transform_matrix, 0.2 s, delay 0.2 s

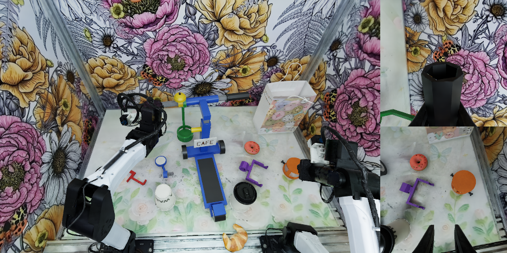R 203 -344 238, 57 -10 -81, -17 -98 -1, 26. L 477 223 291, 94 20 -27, 27 5 96, 32. Camera -109 72 860, 64 -2 -77, -3 -100 0
right matrix: 0.800 -0.173 0.574 0.203 -0.144 -0.985 -0.097 -0.344 0.582 -0.005 -0.813 0.238; gripper: 0.026
left matrix: -0.209 0.266 0.941 0.477 0.978 0.048 0.204 0.223 0.009 0.963 -0.270 0.291; gripper: 0.032

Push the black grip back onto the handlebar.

right matrix: 0.801 -0.173 0.573 0.203 -0.144 -0.985 -0.096 -0.344 0.581 -0.005 -0.814 0.238; gripper: 0.027
left matrix: -0.173 0.260 0.950 0.480 0.985 0.056 0.164 0.193 -0.010 0.964 -0.266 0.291; gripper: 0.019
